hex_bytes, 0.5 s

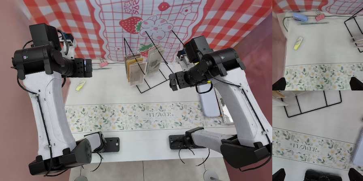R 204 543 269, -8 97 21, 97 3 24, 94. L -224 484 296, 0 89 45, 100 -1 2, 95. Camera 799, 1 92 39, 100 -1 0

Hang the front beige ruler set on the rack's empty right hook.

93E57C79680292A7CB001800800800800800800000
